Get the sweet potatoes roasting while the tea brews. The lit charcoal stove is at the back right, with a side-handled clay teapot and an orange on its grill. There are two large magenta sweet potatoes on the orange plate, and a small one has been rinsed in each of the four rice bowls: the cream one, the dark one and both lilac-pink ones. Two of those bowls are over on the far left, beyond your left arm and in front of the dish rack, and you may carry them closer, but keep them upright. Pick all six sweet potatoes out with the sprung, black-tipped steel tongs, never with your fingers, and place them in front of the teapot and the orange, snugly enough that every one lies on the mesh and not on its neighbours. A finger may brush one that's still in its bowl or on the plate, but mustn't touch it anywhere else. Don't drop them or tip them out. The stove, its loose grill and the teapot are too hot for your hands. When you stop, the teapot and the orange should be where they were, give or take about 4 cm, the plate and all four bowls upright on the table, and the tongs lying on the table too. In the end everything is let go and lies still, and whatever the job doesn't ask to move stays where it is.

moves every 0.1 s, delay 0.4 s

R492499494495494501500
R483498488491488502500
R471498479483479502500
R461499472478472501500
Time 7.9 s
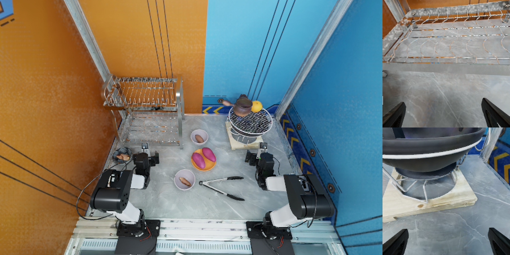C551 R595709372518541589598494483095 L433713376485543589599512511095

R456507464471468499500
R454516455466465498500
R455520449463465495500
R456517446464464494500
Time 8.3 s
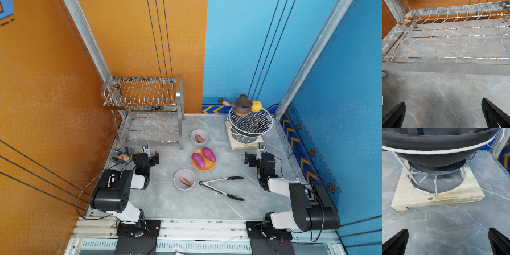C551 R590707369507548587600495495095 L433713376485543589599512511095

R458509448467465492500
R462503451471467490500
R464500454473468488500
R467502455474469486500
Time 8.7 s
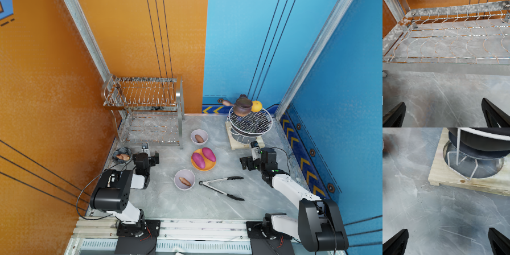C551 R578707361484569570596496527095 L433713376485543589599512511095

R469501455475470484500
R472500456477471482500
R474498458479471480500
R477497460481472478500
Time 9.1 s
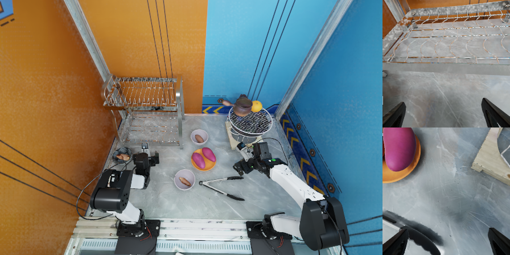C551 R565705351472586544582497557095 L433713376485543589599512511095

R479496461483472476500
R480495462485472474500
R481495464487473474500
R482495466489474475500
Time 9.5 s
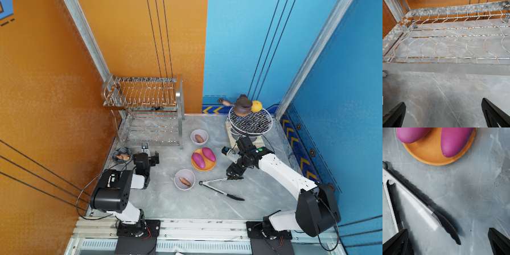C551 R552704342476595519560499580095 L433713376485543589599512511095

R486496473492480480500
R489496479494485485500
R500497486496492489500
R506498491496496492500
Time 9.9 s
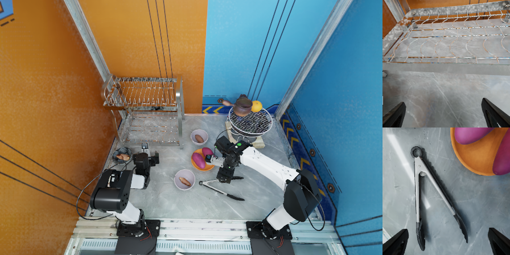C551 R539702335493600504532499595095 L433713376485543589599512511095

R511499493496498493500
R509499494496498494500
R508499494497498495500
R508499494497499496500
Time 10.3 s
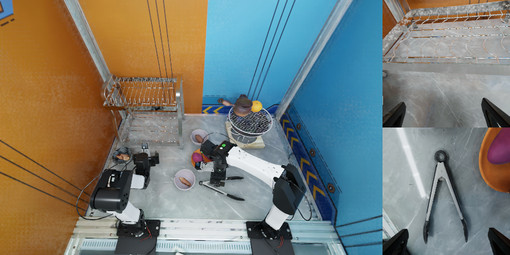C551 R532701330503600501517499598095 L433713376485543589599512511095

R507500495497499496500
R504500496498499497500
R502500498
hold
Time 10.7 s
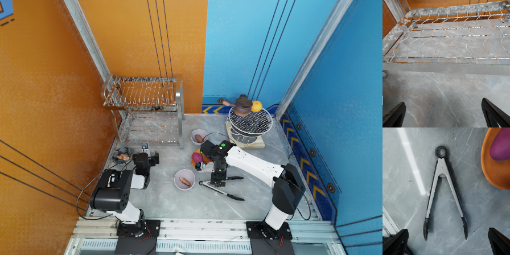C551 R533701330505600500516499599095 L433713376485543589599512511095

hold
hold
hold
R502515498500500499500
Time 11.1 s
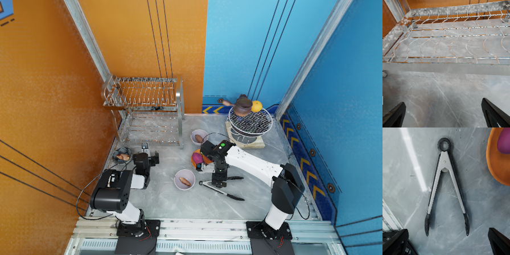C551 R535701329508600498516501599095 L433713376485543589599512511095

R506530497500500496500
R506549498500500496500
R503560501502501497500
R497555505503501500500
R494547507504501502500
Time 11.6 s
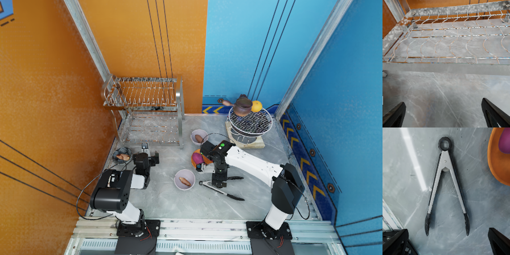C551 R535702328509600498515501599095 L433713376485543589599512511095

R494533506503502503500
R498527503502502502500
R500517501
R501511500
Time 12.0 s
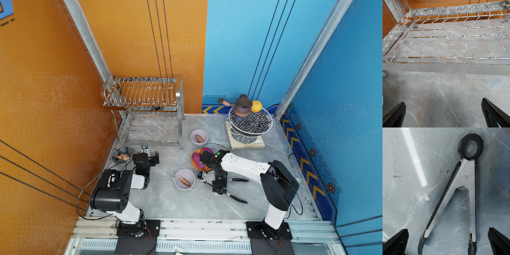C551 R538719326516599495514503599095 L433713376485543589599512511095

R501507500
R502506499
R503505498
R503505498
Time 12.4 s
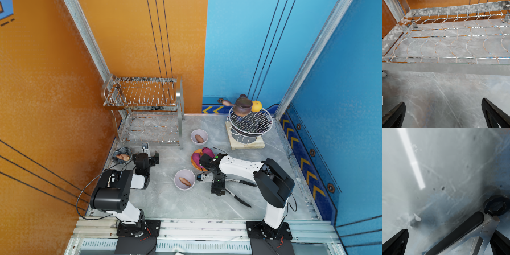C551 R537725327514599497514501599095 L433713376485543589599512511095

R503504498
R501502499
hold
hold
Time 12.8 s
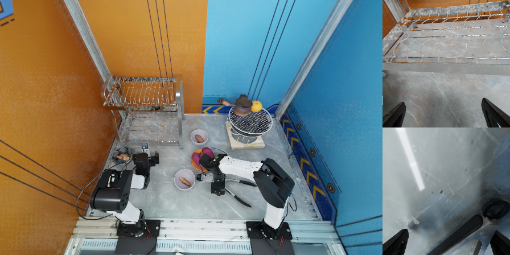C551 R537726327514599497514501599095 L433713376485543589599512511095

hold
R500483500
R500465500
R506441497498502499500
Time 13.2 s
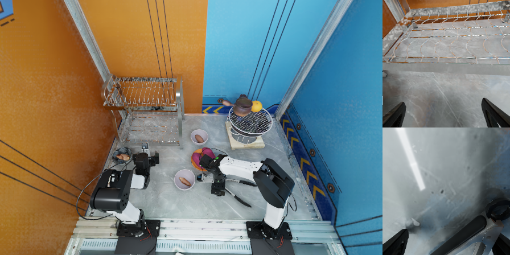C551 R537727327514599497515501599095 L433713376485543589599512511095

R511421494498505499500
R523422496500515502500
R535432498500525504500
R540462498500526504500
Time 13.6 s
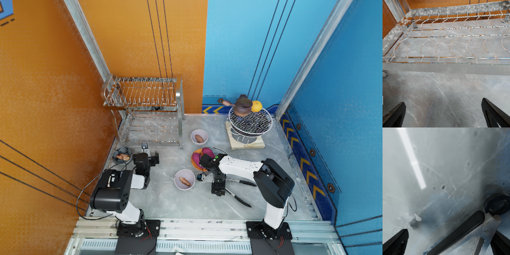C551 R537724327515599496516502599095 L433713376485543589599512511095

R534484499500522504500
R519495496500513503500
R508498496499506503500
R499494499501502504500
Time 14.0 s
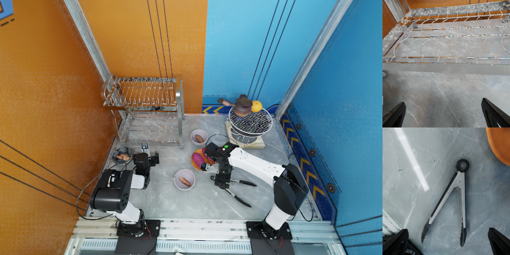C551 R542703329511599497531499595095 L433713376485543589599512511095

R497493500501501504500
R498493500502501503500
R498493500502501503500
R499493500502501503500
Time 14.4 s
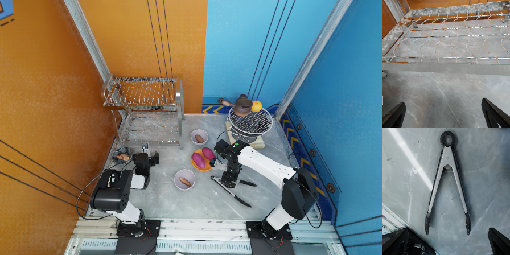C551 R550702328510599494544501590095 L433713376485543589599512511095

R499495500
R499498500
hold
hold
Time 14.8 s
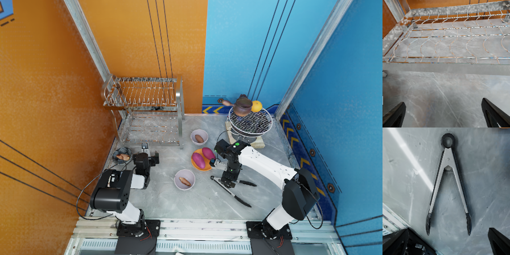C551 R549702328509599495544501590095 L433713376485543589599512511095

hold
R503516499499500498500
R506531498498500495500
R505549500498500495500
R501558506500500496500
R498556509
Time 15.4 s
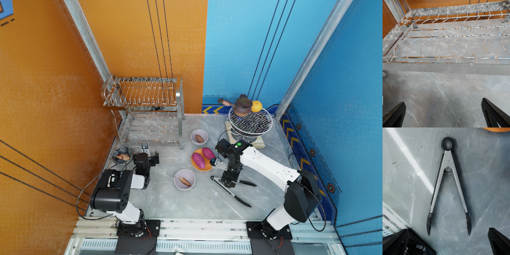C551 R549701328507600496545500589095 L433713376485543589599512511095

R496548510503499499500
R497534508503499500500
R500527505502499499500
R501518503
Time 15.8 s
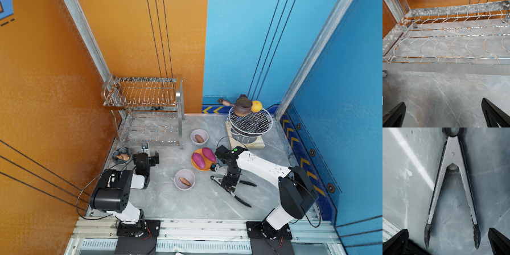C551 R551714326511599491546503589095 L433713376485543589599512511095

R502512502
R502508502
R503506500500499497500
R504506499499499496500
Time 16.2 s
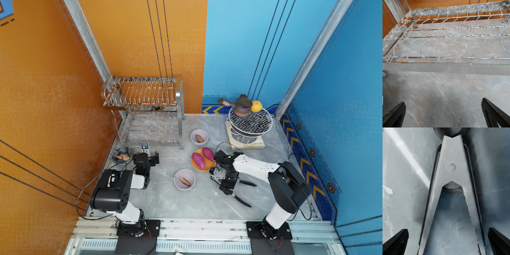C551 R551724327510599493546502589095 L433713376485543589599512511095

R505506499499499496500
R504505499499499497500
R503503499
hold
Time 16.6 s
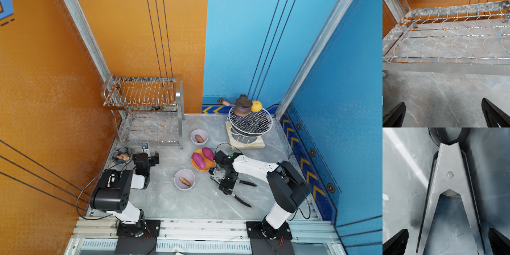C551 R550725328509599494546501589095 L433713376485543589599512511095

hold
hold
hold
R500502499 L495495496498495496460
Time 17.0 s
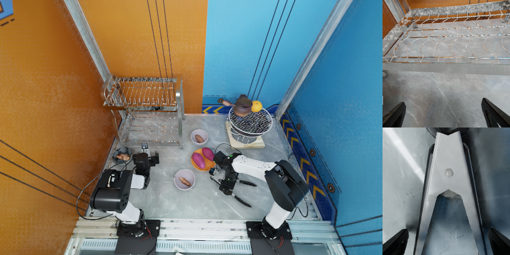C551 R551727327512599493545501589095 L433713376485543589599512511095

R500503499 L490489493496490492460
R500503500500500500460 L483480487495482486460
R499501501500500500460 L476472486494475481477
R499500500499500500472 L471477479491469477486
R499501500500500500492 L467489472487465475500
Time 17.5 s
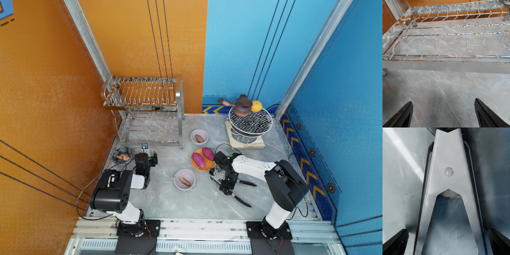C551 R551727327512599493545501589095 L433714374485545588599511511067

R499501500500500500495 L468499466486464474500
L469503463486463474500
R499484501500501501500 L470501464489462475500
R498467502500501502500 L471497467492462476500
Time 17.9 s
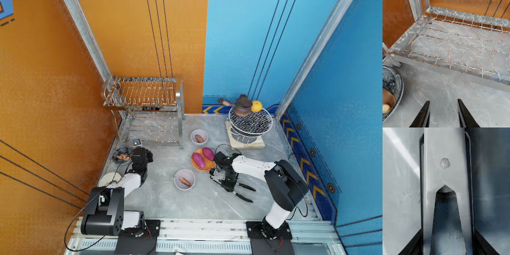C551 R552727327513599493545500589052 L428704373477551583595494530034

R489448512505505512500 L473495470495462478500
R480433522510509522500 L473495472497463480500
R473431534516513531500 L474499474498463481500
R468435541520515535500 L474503475498463481500
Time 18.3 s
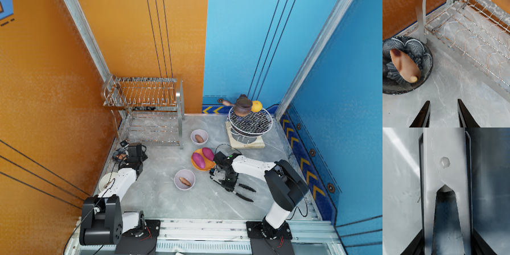C551 R552726327513599493545500589050 L420703365467567566576478561034

R466442544522516536500 L475507477498464482500
R464442547524516537500 L476508478498465483500
R464437551528517537500 L481505483499472486500
R466434552530517537500 L485503487500478489500
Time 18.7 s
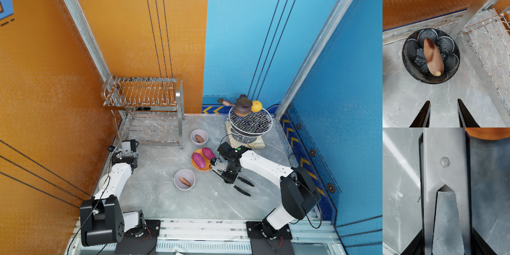C551 R548711335495600503553500585050 L412701359462576552545467583034

R468432552532517536508 L491500492500487494500
R469428553535517536508 L495498496500493497500
R471427551536517535500 L497497498499497499500
R473424549537516533500 L498496499
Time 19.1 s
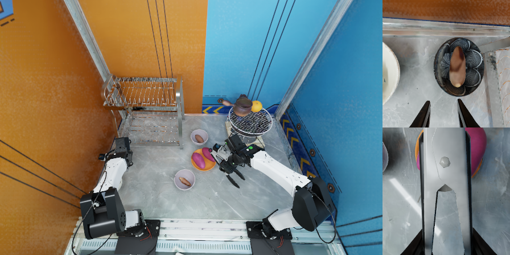C551 R540699347470592527566500575050 L404704354459583538512464593034

R478435539531512526500 L497496499
R481445527524508520500 L497497498
R487454518518505515500 L498497498
R492462512514503511500 L498497498
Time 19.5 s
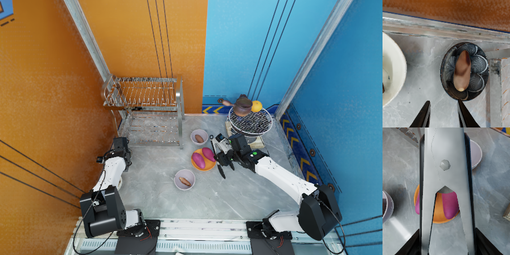C551 R534689359456572553577500564058 L403704353460585535504463593034

R495467509511502509500 L499498498
R496470507510502508500 L499500499
R496471506509502507500 L499500499
R496472506509501507500
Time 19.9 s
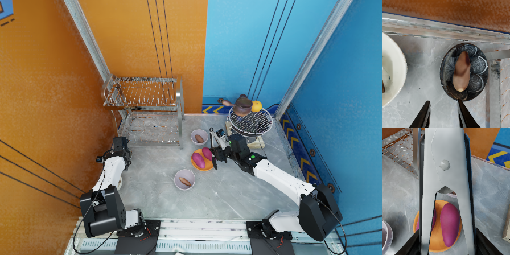C551 R530682365452557567581501558058 L403704353460585535503464593034

R496473505509501506500
R496476503507500505500
R497482502505500504500
R498490501503500502500
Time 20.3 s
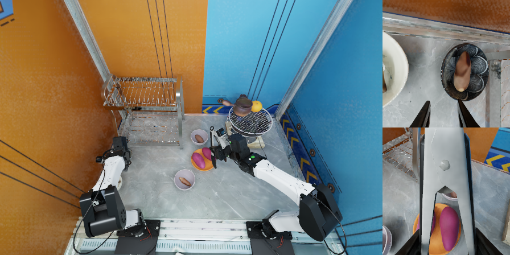C551 R530681366452554568582501557058 L403704353460585534503464593034

R499496501
hold
hold
hold
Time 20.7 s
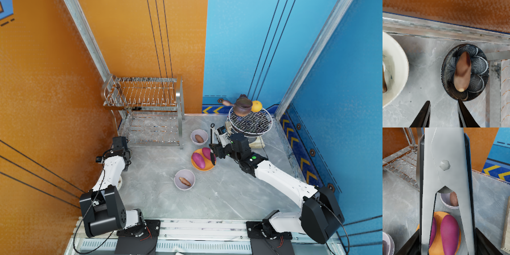C551 R529675367450548572582501557058 L403704353460585534503464593034

R497498506505500504500 L492511503
R493495511510499507500 L484522505
R489494519518499513500 L481530509
R486496525522499516500 L484535512501502500500
R486506525522499516500 L489532514502504500500
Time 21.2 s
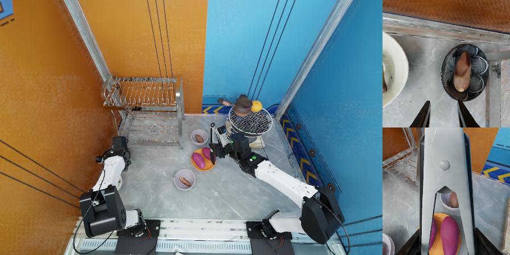C551 R529675367449546573582501557058 L403704353460585534502464593034

R487509521522499516500 L491528516503504500500
R493513513517499513500 L496519511503504500500
R496517507513499509500 L500512506502504499500
R499518503508499505500 L503507502501503499500
